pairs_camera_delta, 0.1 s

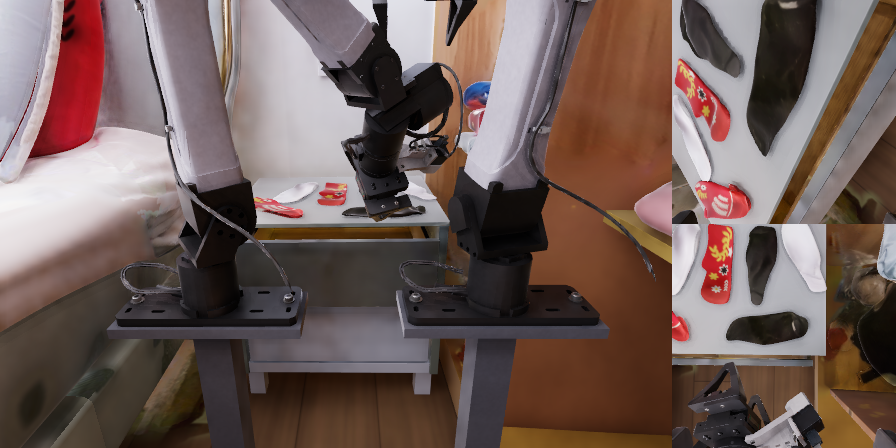R 121 -282 622, 3 66 75, 100 -1 -3, 92. L 58 -54 692, -3 42 91, 30 87 -39, 92. Camera 594, -3 -94 -35

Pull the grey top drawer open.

L: position x=+18 y=+6 z=+26 rotation rx=+5.2 ry=+4.0 rz=+5.8
